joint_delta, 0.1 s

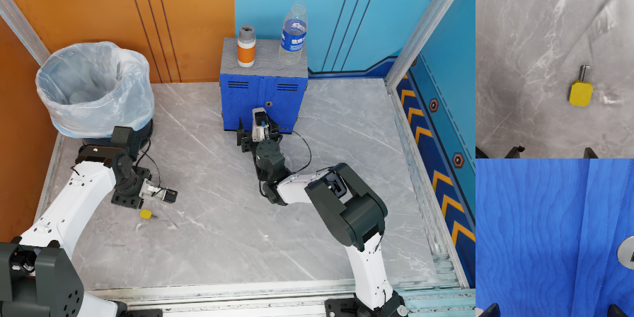R joints 33 128 65 60 25 1, 521 -56 117, 99 13 -5, 13 -99 1, 75. L joints -9 94 71 -61 -2 97, 308 262 92, 9 1 -100, -96 26 -9, 45. Camera 2 18 860, 47 -3 -88, -5 -100 0

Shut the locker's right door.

R500500500509501500501 L497498478475488502499
